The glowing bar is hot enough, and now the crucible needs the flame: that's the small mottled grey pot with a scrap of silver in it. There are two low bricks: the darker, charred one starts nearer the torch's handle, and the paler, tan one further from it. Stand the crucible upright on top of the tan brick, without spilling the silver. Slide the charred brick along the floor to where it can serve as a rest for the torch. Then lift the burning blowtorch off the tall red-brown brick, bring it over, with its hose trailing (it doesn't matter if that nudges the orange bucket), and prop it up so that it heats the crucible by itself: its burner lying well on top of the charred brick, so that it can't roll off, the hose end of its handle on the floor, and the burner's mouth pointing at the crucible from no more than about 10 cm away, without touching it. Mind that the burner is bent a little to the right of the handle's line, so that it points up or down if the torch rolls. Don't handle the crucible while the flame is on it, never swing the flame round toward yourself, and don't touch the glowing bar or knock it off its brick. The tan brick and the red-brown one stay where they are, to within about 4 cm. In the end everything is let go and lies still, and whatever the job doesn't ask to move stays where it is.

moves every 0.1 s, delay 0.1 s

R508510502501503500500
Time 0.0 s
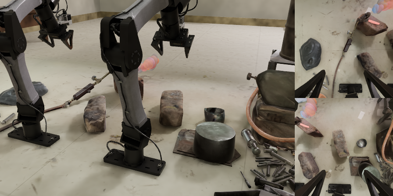C523 R527560498517587547594501465092 L411564545517589543592502461092

R515520503501506499500
R525532506502509498500
R534534507505513496500
R543535510508516493500
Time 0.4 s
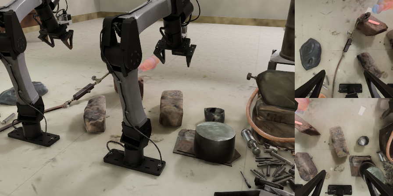C523 R532573498516590542592502460092 L411564545517589543592502461092

R549537513510518492500
R553539515511519491500
R556539517511520490500
R558539518510520490500
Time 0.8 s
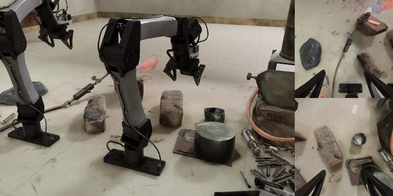C523 R543591499526588540583501445092 L411564545517589543592502461092

R558540519510520491500
R554537517509518491500
R550531515509517491500
R544522513508515491500
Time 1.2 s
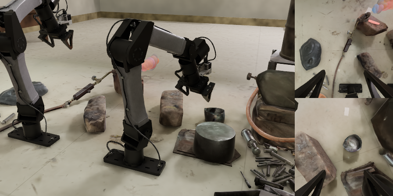C523 R556607503535586538574500432092 L411564545517589543592502461092

R539516511507513492500
R531511508506511493500
R525508506505509494500
R518504503504507496500
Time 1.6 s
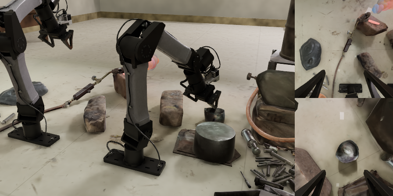C523 R564613506542582538567500426092 L411564545517589543592502461092

R513501501503505497500
R510499499502504498500
R508500498501503498500
R507501498501503498500
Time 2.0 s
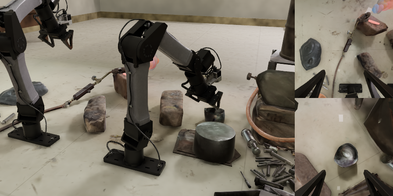C523 R565613506544581539566500425092 L411564545517589543592502461092

R507501498501503498500
R505501498
R504501499
hold
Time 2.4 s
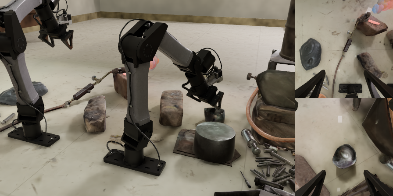C523 R567613506546580538564500423092 L411564545517589543592502461092

hold
hold
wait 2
R506511505500501501500
R512521510
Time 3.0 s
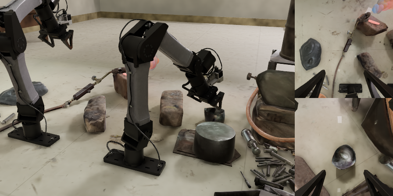C523 R567614506547580538564500423092 L411564545517589543592502461092

R515530513
R517528515
R516519515502501497500
R514513514503501496500
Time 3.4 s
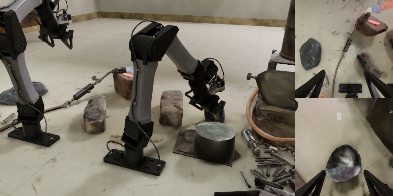C523 R571627509544583535563499422092 L411564545517589543592502461092

R512507512503501496500
R509505511503500497500
R506502508
R503499506
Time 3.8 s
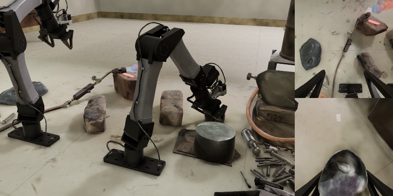C523 R573630511546581536562499421092 L411564545517589543592502461092

R502497505
R501497504
R501498504
R500498504
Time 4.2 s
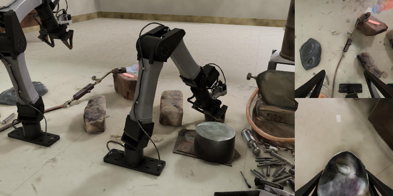C523 R574630511547580536562499421092 L411564545517589543592502461092

R500498504
R500498503
R500498503
R501498503
R501498503
R501498502
R501497502
R501497502
R501497502
R501497502
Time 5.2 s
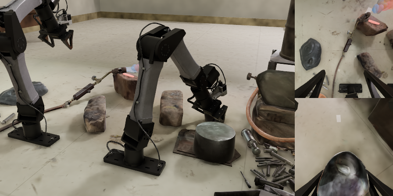C523 R574630511547580536562499421092 L411564545517589543592502461092

R501498501
hold
hold
hold
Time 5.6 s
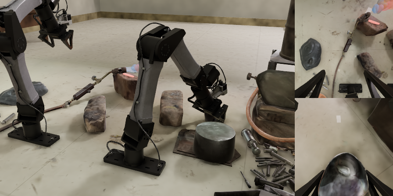C523 R574629512547580537562499421092 L411564545517589543592502461092

hold
R499500500500500500495
R499500500500500500495
R499500500500500500492
R500500500500500500492
R500500500500500500492
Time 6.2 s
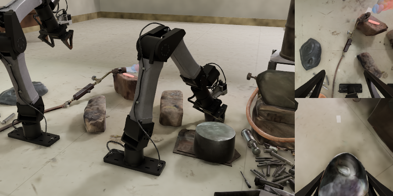C523 R574629512547580537562499421082 L411564545517589543592502461092

R500500499500500500492
R500500500500500500495
R499500500500500500495
R499491500500500500506
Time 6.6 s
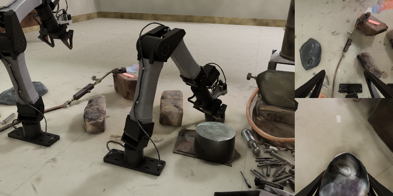C523 R574629512547580537562499421082 L411564545517589543592502461092

R500481500
R498465500500497500500
R495450502500494499500
R489433505501488497500
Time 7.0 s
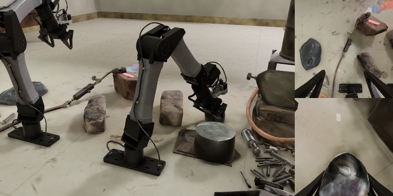C523 R574627512546582535562499422082 L411564545517589543592502461092

R484423507501482496500
R468431511500478497500
R453445515499475498500
R436467519497475499500
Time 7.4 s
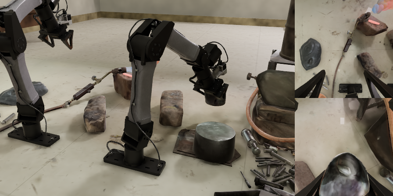C523 R570605516543578544573498432082 L411564545517589543592502461092

R430480522497476499500
R430487522498478499500
R433491520499480498500
R437498516499482498500
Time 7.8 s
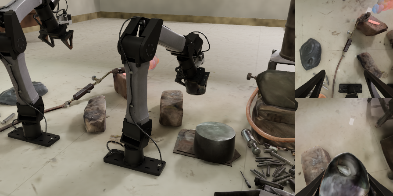C523 R548600526532579552588496452082 L411564545517589543592502461092

R441501514498484498500
R453504510499489498500
R463504507500495498500
R476504502
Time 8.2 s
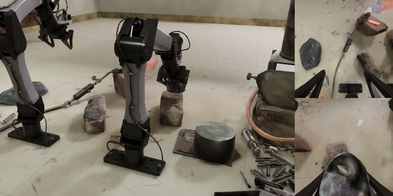C523 R530603531522581555595496468082 L411564545517589543592502461092

R485500502502502497500
R495495501504503497500
R501493501504503496500
R503493500504503497500
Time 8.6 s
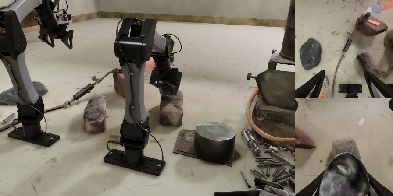C523 R526605532522582553595496468082 L411564545517589543592502461092

R503492500504502497500
R502493499504502497500
R501493499503502497500
R501492499503501498500
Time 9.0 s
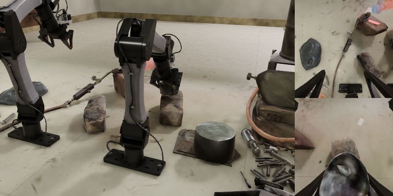C523 R526606532523581553594495467082 L411564545517589543592502461092

R501491501503501498500
R501494501
hold
hold
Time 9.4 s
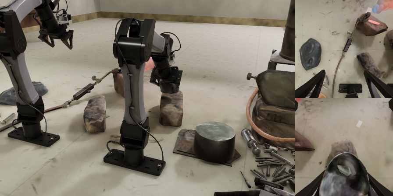C523 R527603532525579556594494466082 L411564545517589543592502461092

R499502499
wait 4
R501507501
R502514501
R502518502
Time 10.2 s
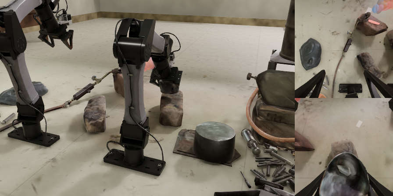C523 R526604532525579556594494466082 L411564545517589543592502461092

R502519503
R503517504
R503517505
R503517504
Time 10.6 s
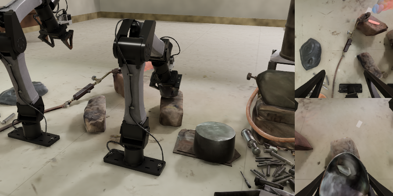C523 R526607532526578557594494466082 L411564545517589543592502461092

R503518504
R503516503
R502514503
R502512502
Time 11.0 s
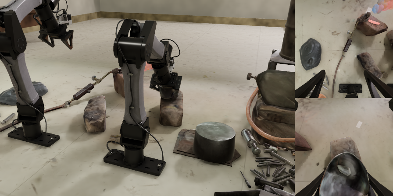C523 R526609532526578557594494466082 L411564545517589543592502461092

R502511502
R502512501
R502512501497499501500
R501510500
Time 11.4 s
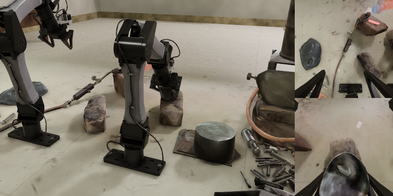C523 R527611533526578557594494466082 L411564545517589543592502461092

R500506500
R499506500
R499506499
R499505499
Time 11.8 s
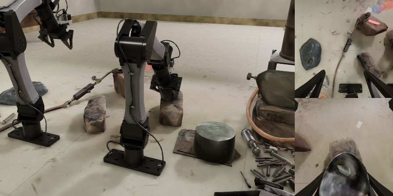C523 R527611533526578557594494466082 L411564545517589543592502461092

R499505498
R499505498
R499505498
R499505497
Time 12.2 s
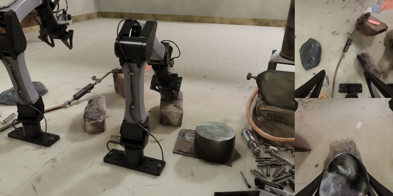C523 R527611533526578557594493466082 L411564545517589543592502461092

R499505497
R499505497
R499504498498500501514
R499502499498500501511
R497494494498500501507
R495478490
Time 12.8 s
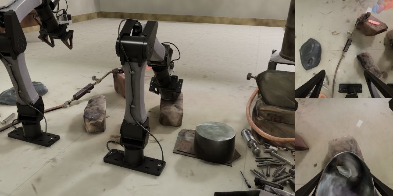C523 R527614533525580554594493467092 L411564545517589543592502461092

R492462483
R489447478504500499500
R471440477505497500500
R454442478503494501500
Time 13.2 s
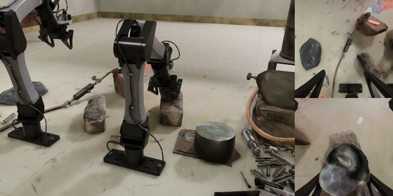C523 R524607527524581553594493467092 L411564545517589543592502461092

R435462484499491504500
R427481488496490506500
R427493490495491506500
R431495492495492506500
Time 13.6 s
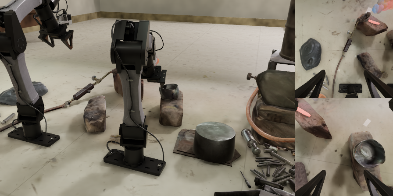C523 R500602525510584553599498486092 L411564545517589543592502461092

R432493496496493505500
R434494499496494505500
R433497500496494505500
R434499500495494505500
